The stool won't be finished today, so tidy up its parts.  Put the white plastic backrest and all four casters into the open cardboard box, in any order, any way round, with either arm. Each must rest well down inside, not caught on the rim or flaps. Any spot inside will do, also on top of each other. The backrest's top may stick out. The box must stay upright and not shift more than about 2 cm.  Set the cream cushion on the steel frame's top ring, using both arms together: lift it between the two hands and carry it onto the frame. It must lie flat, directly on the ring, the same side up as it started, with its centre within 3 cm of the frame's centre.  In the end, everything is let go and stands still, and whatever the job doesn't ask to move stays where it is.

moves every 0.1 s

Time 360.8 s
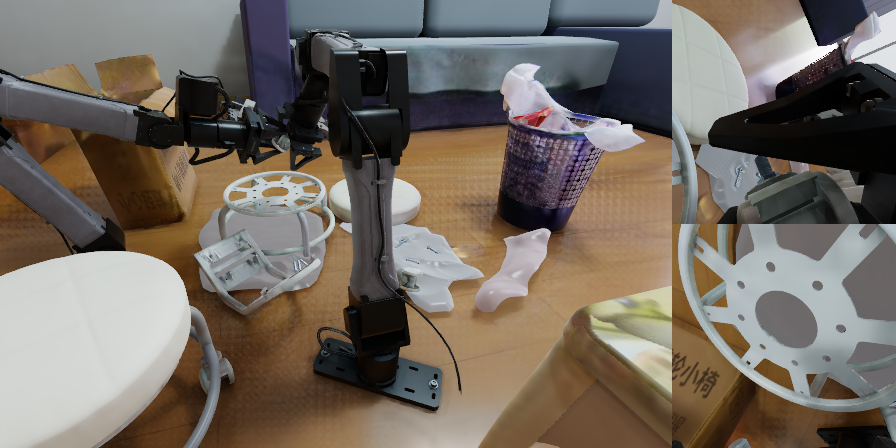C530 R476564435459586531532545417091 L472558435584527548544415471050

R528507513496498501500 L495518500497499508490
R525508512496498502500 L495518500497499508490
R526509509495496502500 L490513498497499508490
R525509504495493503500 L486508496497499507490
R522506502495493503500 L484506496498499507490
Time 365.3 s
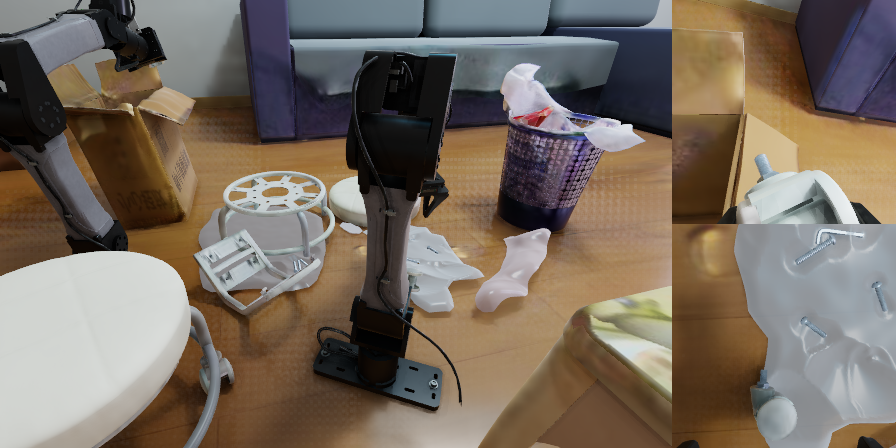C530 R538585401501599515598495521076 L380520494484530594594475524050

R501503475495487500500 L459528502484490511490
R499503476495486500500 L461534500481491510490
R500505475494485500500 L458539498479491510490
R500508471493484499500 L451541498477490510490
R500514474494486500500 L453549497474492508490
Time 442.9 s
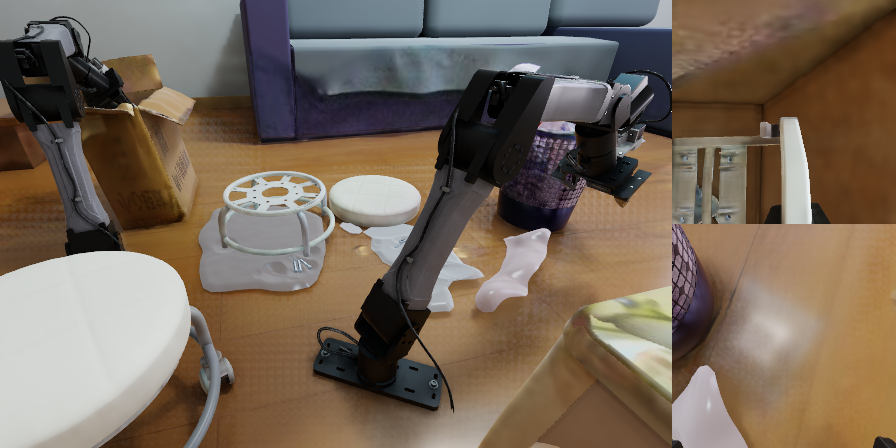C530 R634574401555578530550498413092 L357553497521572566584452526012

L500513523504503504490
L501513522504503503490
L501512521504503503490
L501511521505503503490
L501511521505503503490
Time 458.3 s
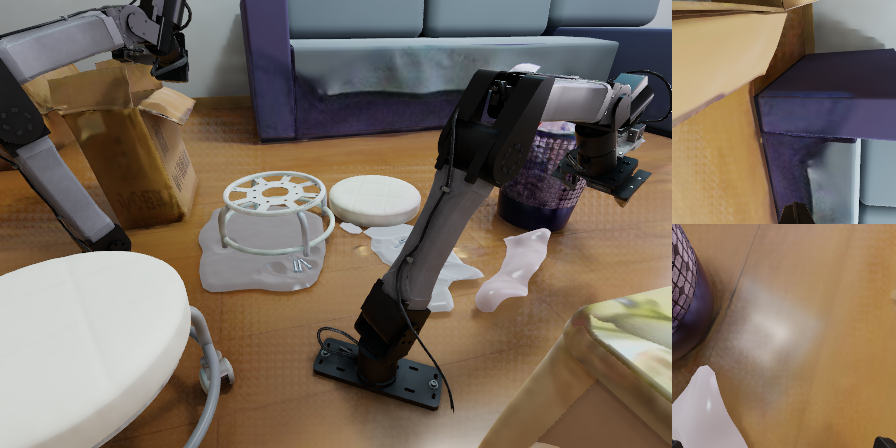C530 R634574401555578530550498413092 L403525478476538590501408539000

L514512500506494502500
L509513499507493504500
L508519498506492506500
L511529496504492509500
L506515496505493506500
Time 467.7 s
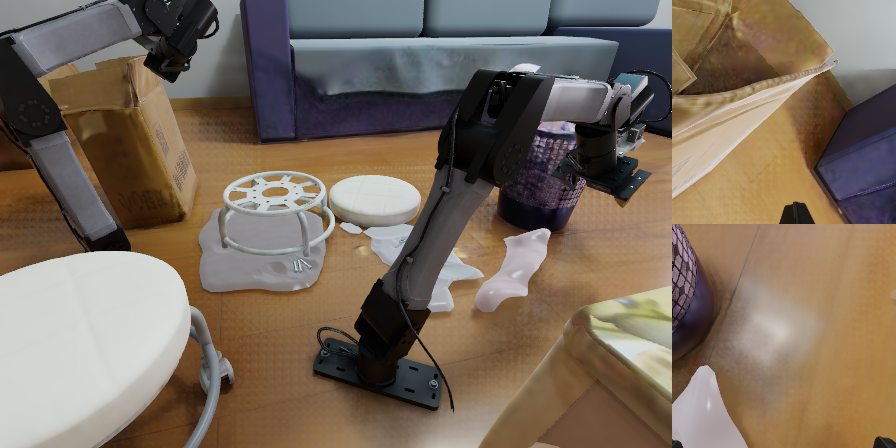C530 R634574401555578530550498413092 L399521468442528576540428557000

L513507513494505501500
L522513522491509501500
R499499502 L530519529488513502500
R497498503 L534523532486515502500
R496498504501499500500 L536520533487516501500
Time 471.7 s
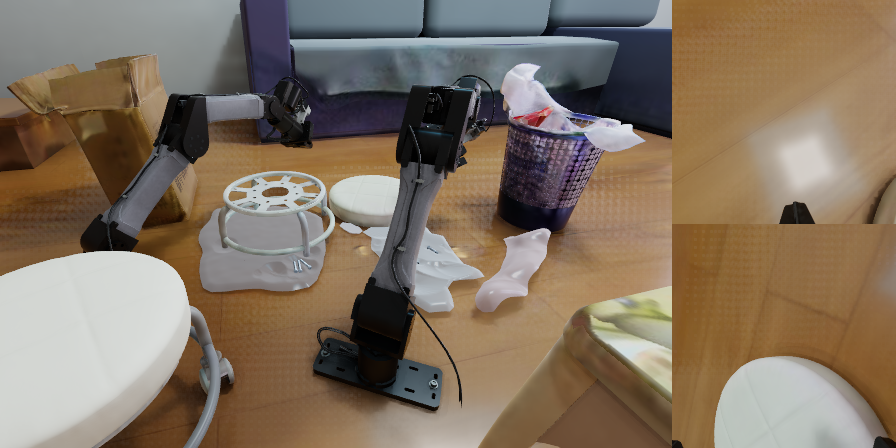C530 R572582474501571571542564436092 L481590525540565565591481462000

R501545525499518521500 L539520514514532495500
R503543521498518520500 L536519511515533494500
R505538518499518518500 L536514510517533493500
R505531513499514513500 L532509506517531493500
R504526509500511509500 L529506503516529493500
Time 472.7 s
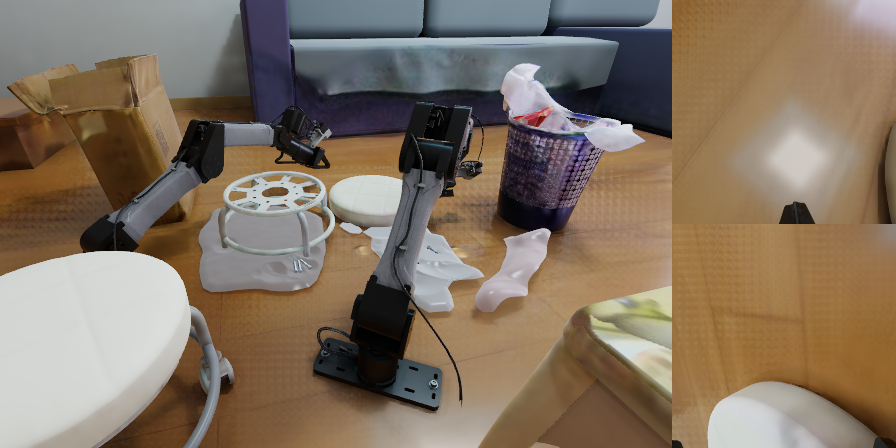C530 R572603477498574567509567426092 L494607526565558549565489425000

R500515495499501500500 L510519480495510499500
R500509497 L509518481495509499500
R500503498 L510516480495509499500
R501500498501501498500 L510507482496509498500
R501500497 L510504483497509497500
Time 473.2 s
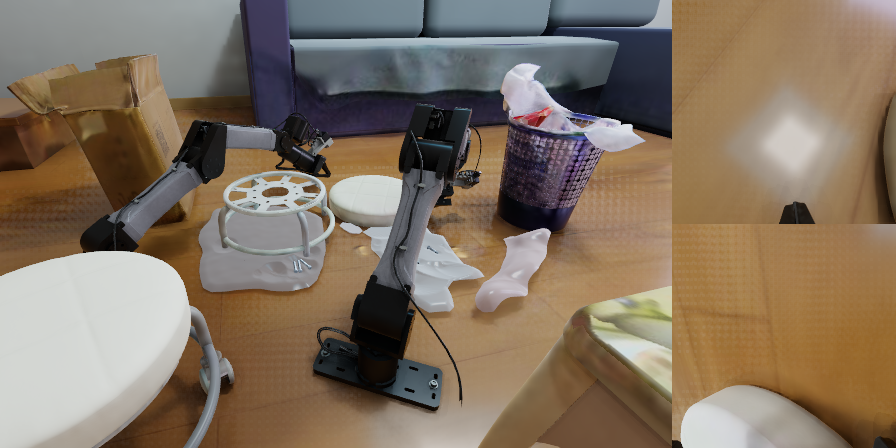C530 R571609475497576565508565424092 L495614522564563544565487425000

R501497498 L509503484497509497500
R502495498 L508502484497508497500
R502494498501501498500 L509498484498508497500
R502492498 L509497484498508497500
R503489499502501498500 L510491487499508496500
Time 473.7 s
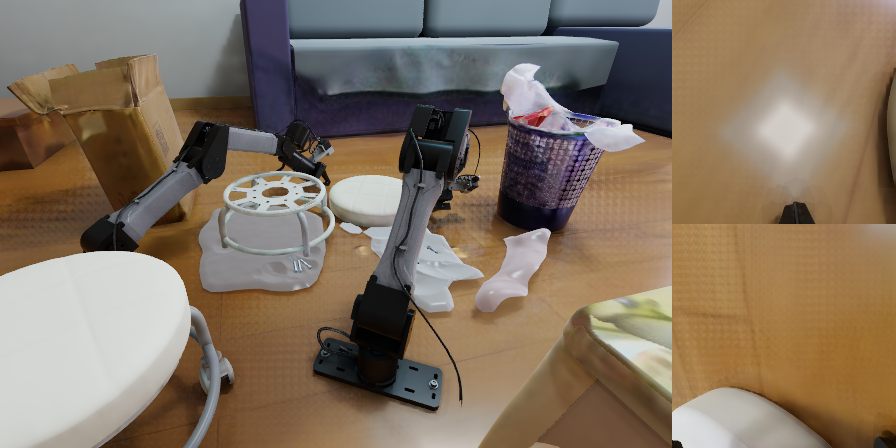C530 R571612474497577564507564423092 L494620518562568540564486425000

R502490498502501498500 L509486490500508495500
R503489498502501498500 L509484492501507494500
R503488499502501498500 L508484493501507494500
R503486500503501497500 L509483493501507494500
R503486500503501497500 L509481494502507494500
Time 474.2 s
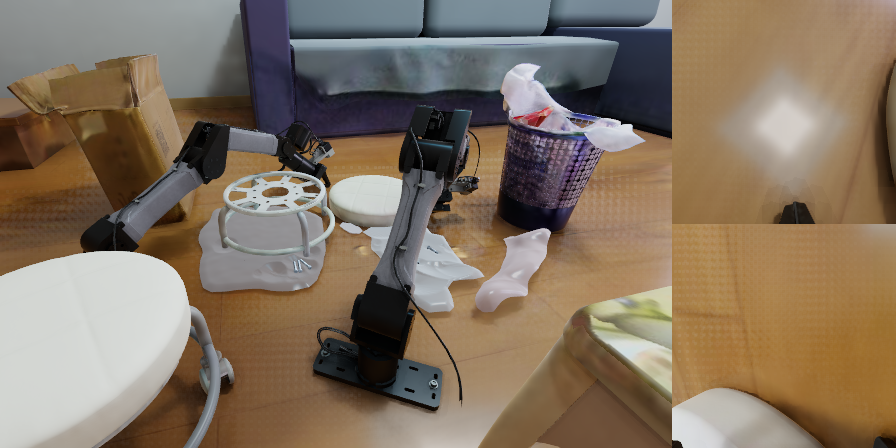C530 R570613474497578563507563423092 L494621517561569539564485425000

R503486500503501497500 L509480494502507494500
R503485501502501497500 L509481494502507494500
R503485501502501497500 L509481494502507494500
R503486501502500498500 L510480494502507494500
R502489501 L509481494502507494500
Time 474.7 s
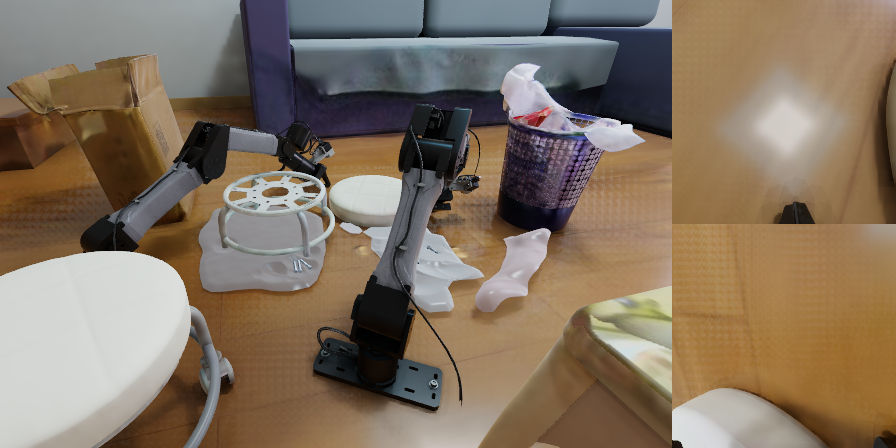C530 R571612473498577564508563423092 L494621517561569539564485425000

R502489501 L509480494502507494500
R502489501 L509480494502507494500
R502490501 L509480494502507494500
R502490501 L509480494502507494500
R502489501 L509481494502507494500
R502489501 L509481495502506494500
R502490501 L508481497502505494500
R502489501 L507480498502504494500
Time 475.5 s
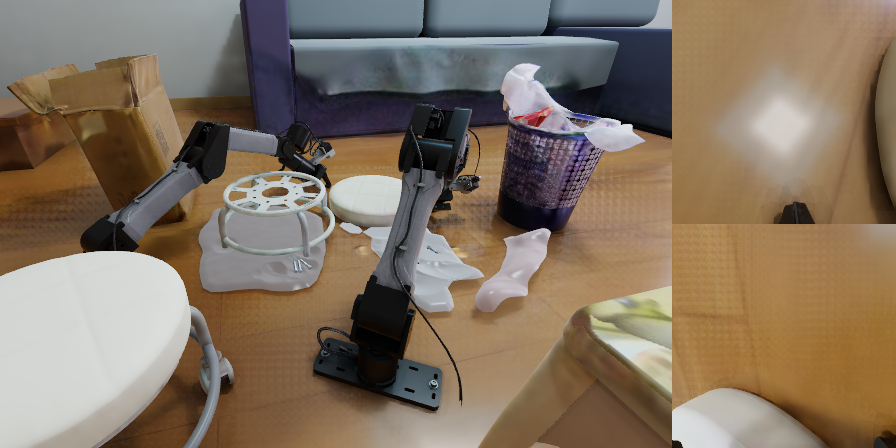C530 R571612473498577564508563423092 L495621516563569536562484423000

R502489501 L507480499503504495500
R502489501 L507481499503504495500
R502489501 L507480500503504495500
R502490501 L506480500503503495500
R502490501 L506480500503503495500
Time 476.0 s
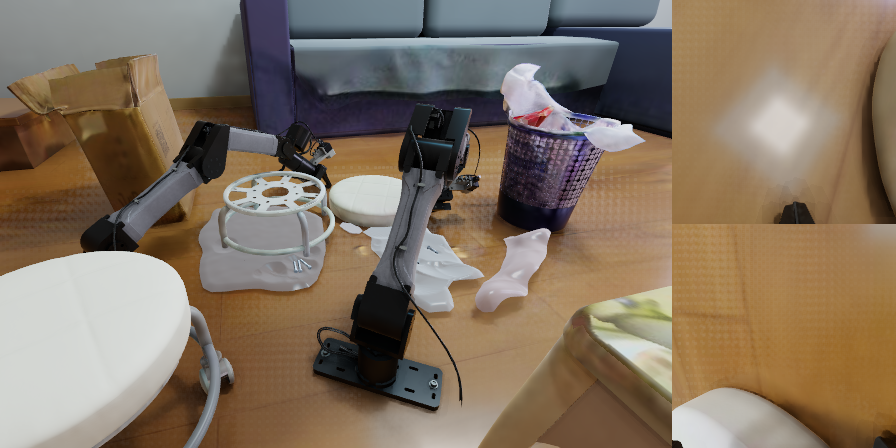C530 R571611473498577564508564423092 L495621516563569536561484423000

R502490501 L506480500503503495500
R501492501 L506481500503503495500
R501493500 L506481500503503495500
R501493501 L506481500503503495500
R502493500 L507480500503503495500
R501494500 L507480500503503495500
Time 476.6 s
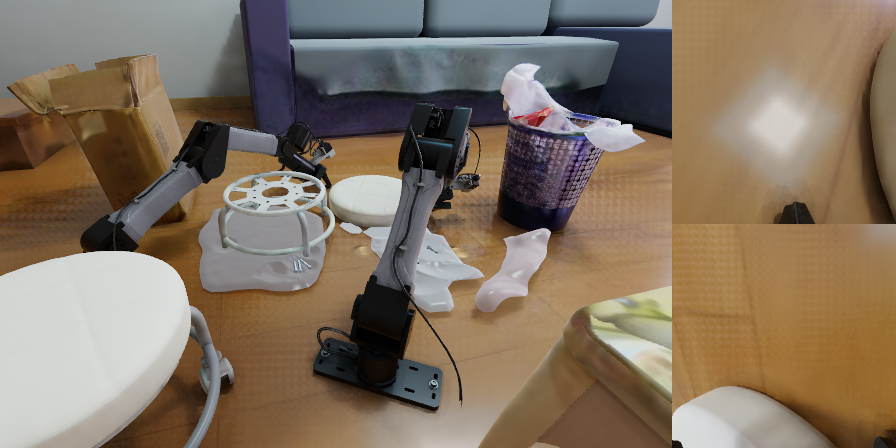C530 R571611474498577564508564424092 L495621516564568535561483422000

R501494500 L506481501503503495500
R501494500 L506483501503503496500
R501494500 L505485502503502496500
R501495500 L505485502503502496500
R501495500 L505485502503502496500
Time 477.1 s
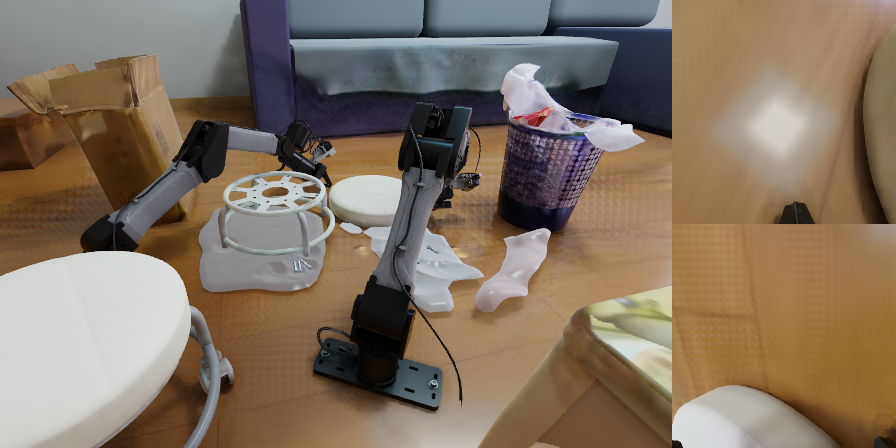C530 R571610474498577564508564424092 L495620515564568535560483422000

R501496500 L505485502503502496500
R501497500 L505485502503502496500
R501497500 L505485502503502496500
R501497500 L504486502503502496500
R501497500 L503489502502501497500
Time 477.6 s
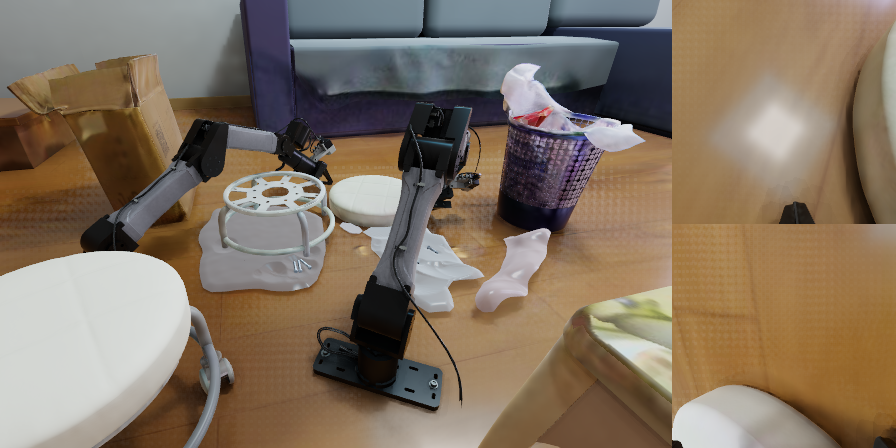C530 R571610474498576564508564424092 L496617516567566535559483421000

R501497500 L502494502
R501497500
R501498500
R501498500 L499502501
L500502501
hold
R500500500 L500503500
R499501500 L500504499
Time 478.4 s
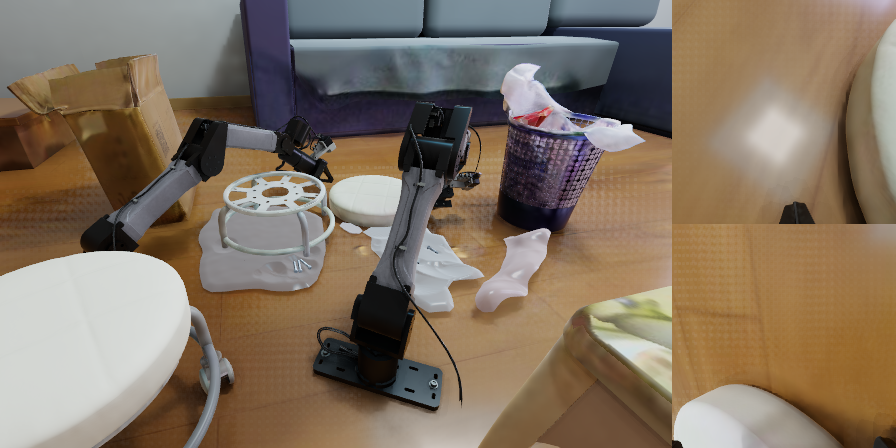C530 R571609474499576565509564424092 L497616516568565535558483420000

R495505499 L502508497499500501500
R491509498498501500500 L503512494
R487514497 L504516490498501502500
R484519497496501500500 L505520487497501503500
R481523497496501501500 L506519487498501503500
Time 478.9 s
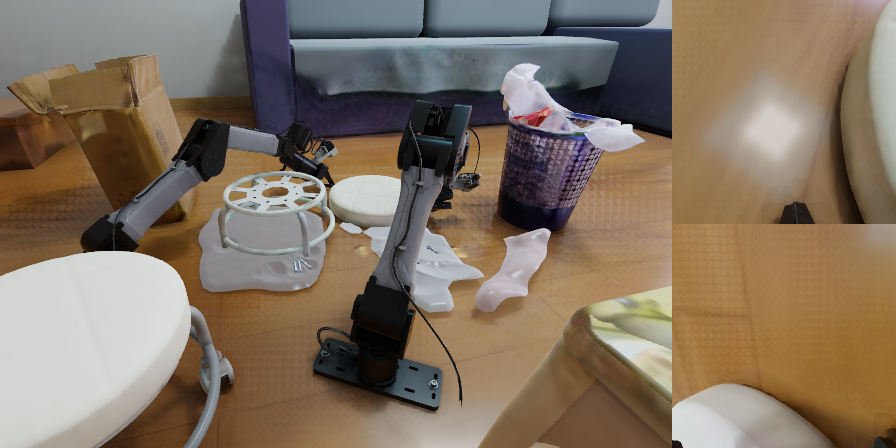C530 R570611472500578563509563423092 L498619513567566533557482420000

R478523499496500501500 L506517488499501503500
R478522499497501501500 L505516489499501503500
R479519500 L504513491499501503500
R479517501498502501500 L504513490499501503500
R477517502497502502500 L504513489499501503500
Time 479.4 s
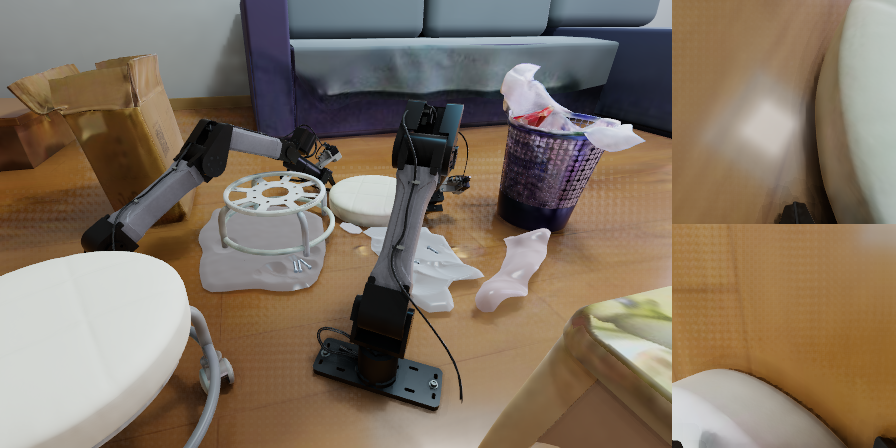C530 R564613473501578562511562422092 L501622509568567531555482418000

R475518502497501503500 L504514488499501504500
R475518501497501503500 L505514487498501504500
R473519501497501503500 L505515486498501504500
R469519502497501504500 L504515486498501504500
R464519503497500505500 L503515487498501504500
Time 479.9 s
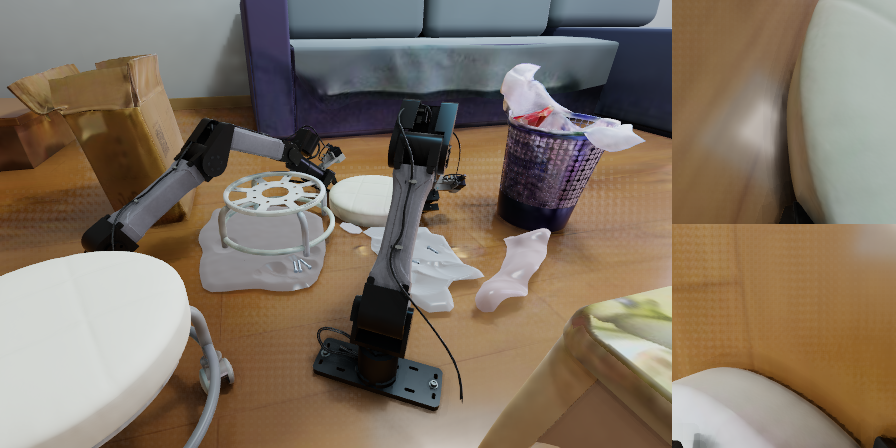C530 R563613474506579561511560421092 L503622507569566530553483417000

R460520504497499506500 L505515485498501504500
R458519504498498507500 L505514484498501504500
R457518504498497508500 L506514484497502504500
R457517504499496509500 L506513484497502504500
R458517504499495510500 L507512484497502504500
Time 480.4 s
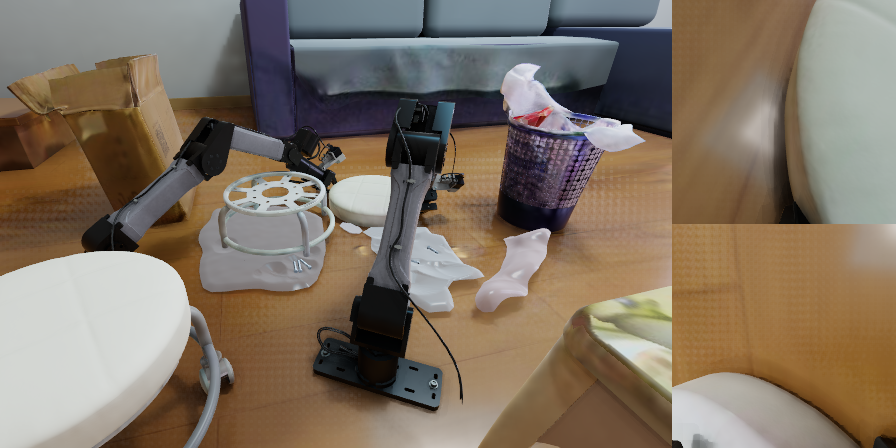C530 R563613474511579560510559420092 L503622506568566531554484417000

R458514504499495510500 L507509485497502503500
R458511505500495510500 L507506485498502503500
R458508505500495510500 L507501486498502502500
R458504505501495510500 L508497486499502502500
R458501504501495509500 L508493487
R459497504501495509500 L509489487500502501500
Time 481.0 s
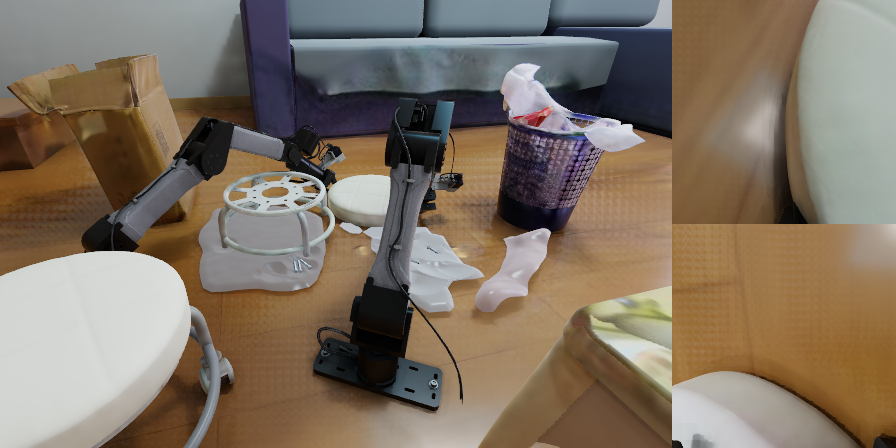C530 R561613473510580560510559420092 L503621507567567532555485418000

R461495505502495509500 L510486487500503500500
R463492506503495509500 L512483486500504499500
R465491507504495508500 L513483486500504498500
R467491508504495508500 L514482486501504498500
R468490509505495508500 L514482487501504497500
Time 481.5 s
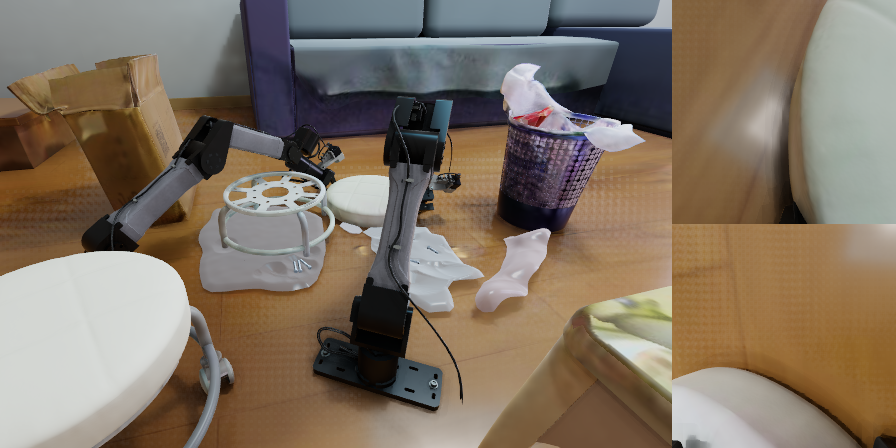C530 R560613472509581558510557419092 L502621507565568533556486418000

R468491510505496508500 L514482487501505497500
R469490511505496507500 L515483487501505497500
R469490511505496507500 L515484487501505497500
R469490511505495507500 L515484487501505497500
R469490511505495507500 L515484487501505497500
R469490511505496507500 L515484487501505497500
R469490511505496507500 L515484487501505497500
R470490511506496507500 L514484487501505497500
R470490511506496507500 L514486488501504497500
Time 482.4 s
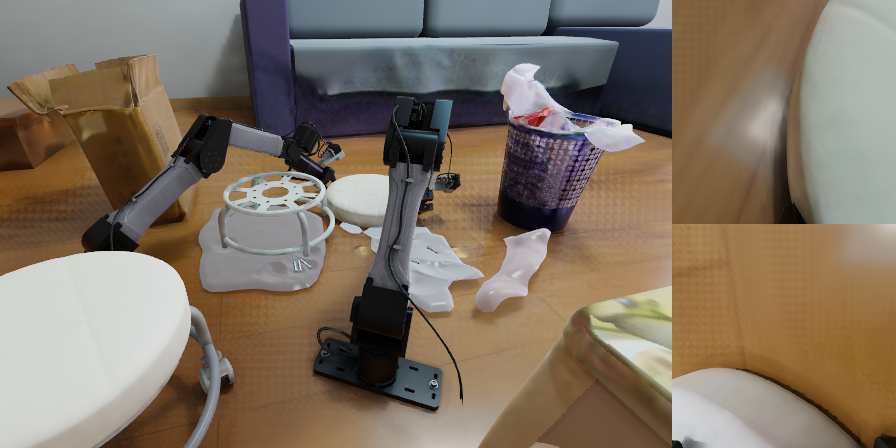C530 R559613472509581558510557418092 L502619507566567533556486418000

R469490511506495507500 L513490488500504497500
R469491512506495507500 L513495488499504498500
R470491512506495507500 L512499488499504498500
R470491512506495507500 L512499489499504498500
R470491512506495507500 L512500488499504498500
R470490512506495507500 L512499488499504498500
R470489512506495507500 L512498488499504498500
R471487512506496507500 L512495489499504498500
R470484512506496507500 L512492489500504498500
R470479512506496507500 L512488488500504498500
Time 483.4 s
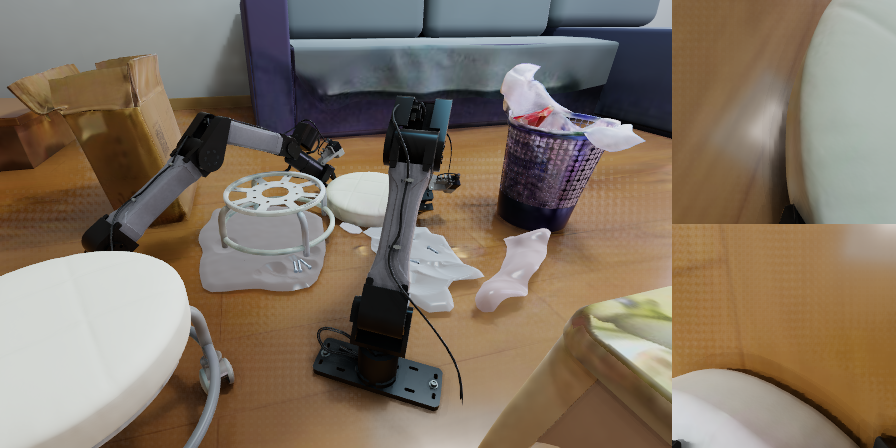C530 R559613472508582557509557418092 L502617507566567534556486418000

R471474512506496507500 L512483488500504497500
R471470513506495507500 L512479488501504496500
R472467514506495506500 L512477489501504496500
R473464515507495506500 L512477488501504496500
R473463515507495506500 L512477489501504496500
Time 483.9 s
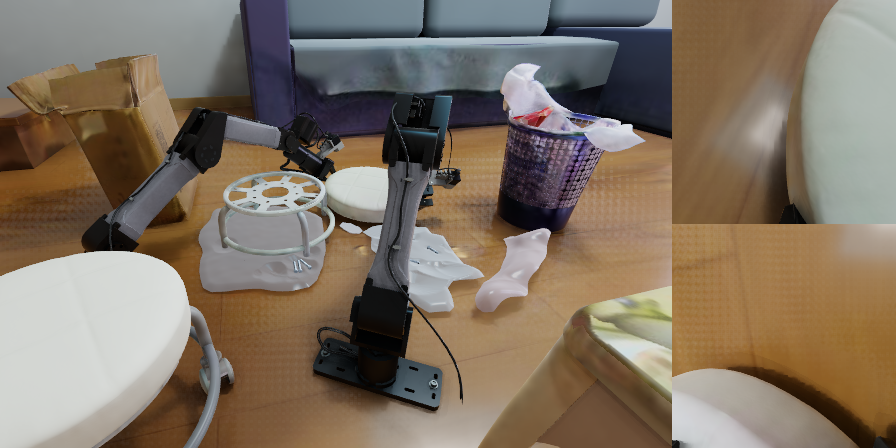C530 R558609471508582556508556417092 L502612506567566535556487418000

R473462515507495506500 L511478488501504496500
R473463514507495506500 L511479488501504497500
R472463514507495506500 L510481487501504497500
R472464514507495506500 L510482487501504497500
R472463514507495505500 L510482487501504497500
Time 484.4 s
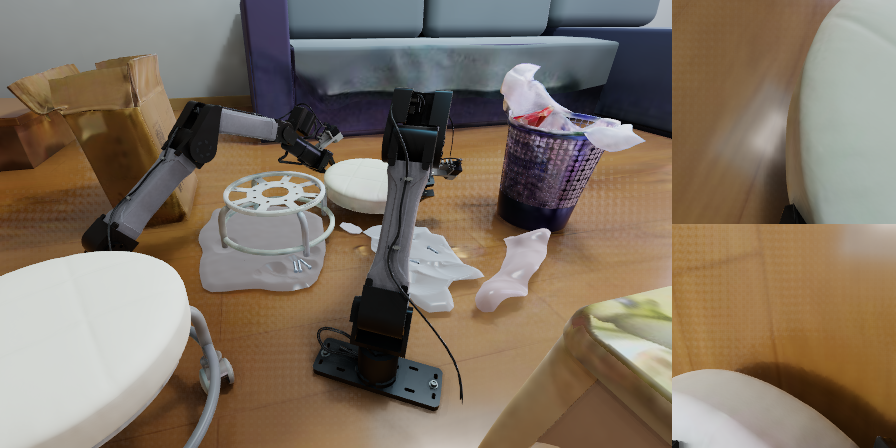C530 R558602470508583556508555417092 L501604506568564536555488418000

R473463514507495505500 L510482488501504497500
R472463513507495505500 L510482488500504497500
R472463513507495505500 L510483488500504497500
R472463512507495505500 L509483487500504497500
R472463513507496505500 L509482487501504497500
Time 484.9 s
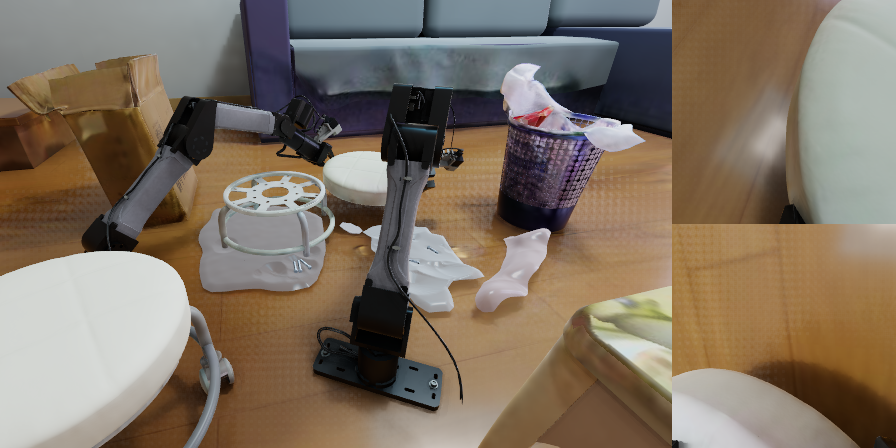C530 R557595470507583555508555417092 L501598505569562538555489418000

R472462513507496505500 L509481487501504497500
R472462513507496505500 L509481487501504496500
R473463512507496505500 L509482487501504496500
R472464511507496505500 L509483487500505497500
R472464511507496505500 L510482488501505496500
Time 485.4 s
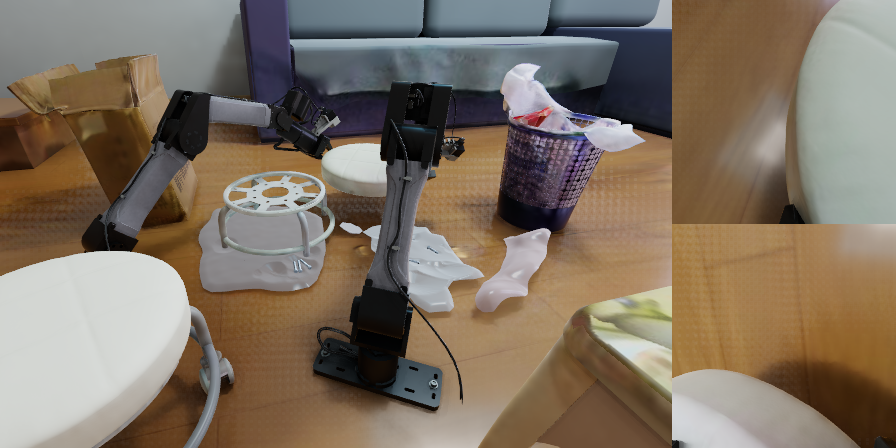C530 R556588469507583555509555417092 L500592504569560539556490418000

R472464511507496505500 L510481488501505496500
R472463511508496505500 L509479487501505496500
R472464511508496506500 L508479487501505496500
R472465510507496506500 L508480487501505496500
R472465511507496506500 L508481487501505496500
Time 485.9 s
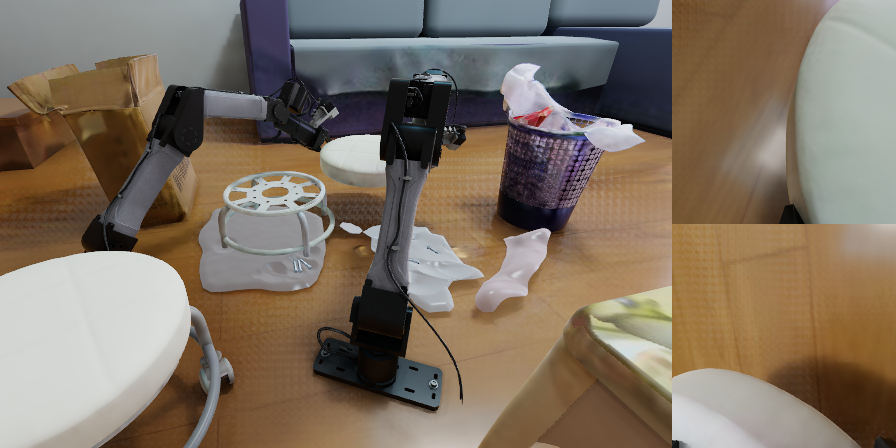C530 R556580469507583556509555417092 L499585504571558541555491417000

R471468510506496506500 L508484487500505497500
R471471510506496506500 L508485487500505497500
R471477510506497506500 L508489487499505497500
R472481511505497506500 L508490487499505497500
R473483512506497506500 L509493488499505497500
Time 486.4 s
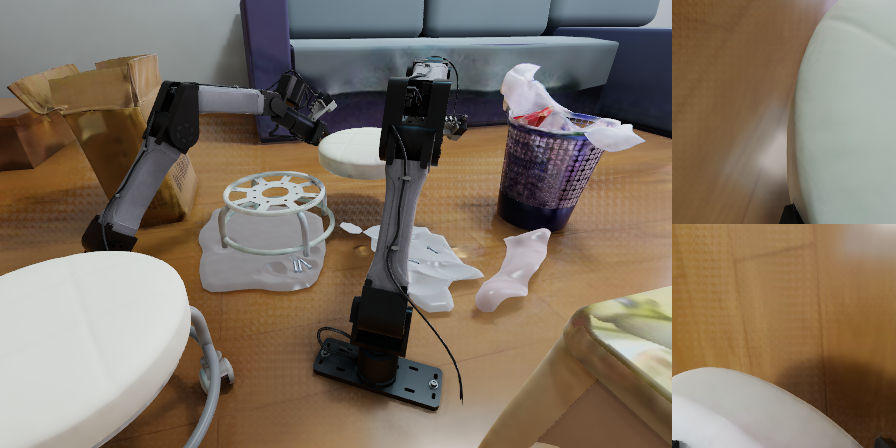C530 R555574467507583556509555417092 L498580503571557541555491417000

R474483514506497506500 L510494489499505497500
R475487515506496506500 L510496490499505497500
R475488515506496506500 L510497490499505497500
R475492516506496506500 L510497490499505498500
R476494516506496506500 L510498490499505498500
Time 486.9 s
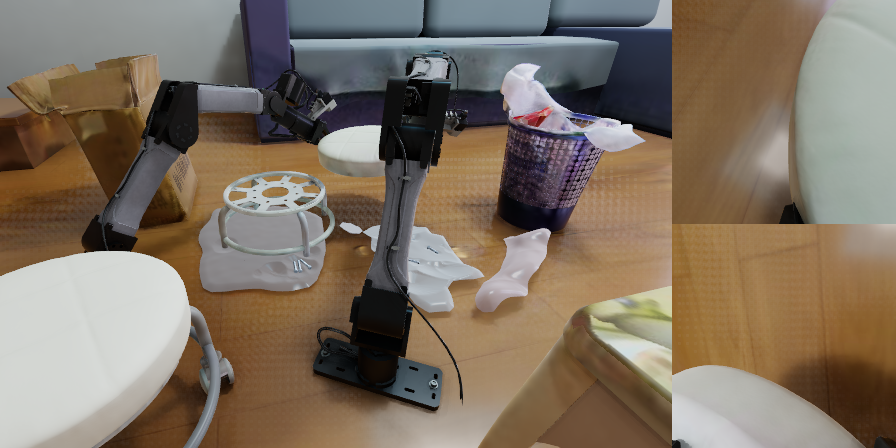C530 R554571467507582556509555417092 L498580502571557541555491417000

R476494516506496506500 L510497490499505497500
R476494516506496506500 L511496490500505497500
R476494516506496506500 L511496490500505497500
R476494516506496506500 L511496491500505497500
R476494516506496506500 L511495491500505497500
R476494516506496506500 L511495491500505497500
R475494516506496506500 L511495490500505497500
R474494516506497506500 L510495490500505497500
R470494513506497506500 L506495488500505497500
